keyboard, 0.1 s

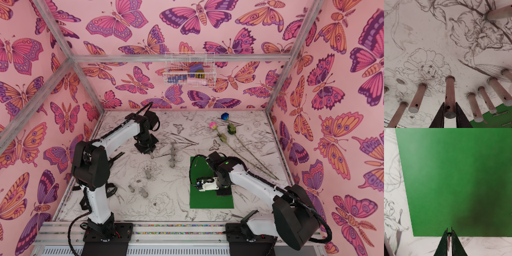R 124 821 293, -4 100 3, -6 -3 100, 5. L -221 775 472, 1 100 1, 74 -2 67, 13. Camera 882, 0 78 63, 100 1 0

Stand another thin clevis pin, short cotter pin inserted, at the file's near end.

R> a5 r3 w5 e2 j2 x5 L> r14 x13
